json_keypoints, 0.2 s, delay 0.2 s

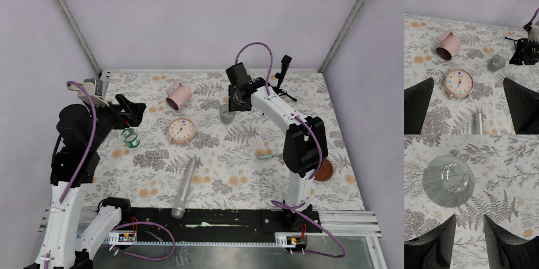R 418 -121 131, 54 3 -84, 3 -100 -1, 33. L 257 228 362, 94 -30 -15, -23 -90 36, 85. Camera -183 -4 945, 51 3 -86, 2 -100 -2
{"right": {"points": [353.5, -124.0, 232.7, 416.9, -94.6, 131.7, 418.5, -147.1, 131.1]}, "left": {"points": [144.0, 264.4, 380.2, 245.0, 181.2, 381.2, 269.1, 275.6, 343.2]}}

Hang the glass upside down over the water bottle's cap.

{"right": {"points": [354.7, -124.5, 227.6, 418.4, -97.2, 126.2, 419.2, -149.3, 126.1]}, "left": {"points": [144.0, 264.4, 380.3, 245.0, 181.1, 381.3, 269.1, 275.6, 343.4]}}
